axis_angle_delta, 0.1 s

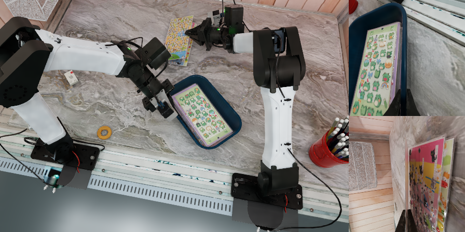R 516 7 43, 26 91 -33, -3 -33 -94, 2. L 172 -2 61, -27 -66 -71, -65 66 -37, 8. Camera -145 -60 725, 42 8 -91, 18 -98 0

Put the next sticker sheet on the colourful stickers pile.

right position: 0.6 0.0 -0.9; rotation: -0.91 -0.17 -0.37 5.2; gripper: 1.4
left position: 1.1 0.2 -0.7; rotation: 0.42 -0.55 0.72 3.5; gripper: 0.0
